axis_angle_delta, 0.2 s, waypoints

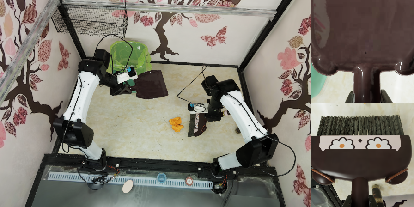R 215 -238 202, -3 -8 -100, 99 -16 -1, 21. L 305 168 281, 17 -61 -77, -96 -26 0, 29. Camera -177 28 983, 51 1 -86, 5 -100 2

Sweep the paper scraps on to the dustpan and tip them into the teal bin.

right position: 0.0 0.0 0.0; gripper: 0.0
left position: -0.9 -1.0 -8.2; rotation: 0.35 0.08 -0.93 19.2; gripper: 0.0
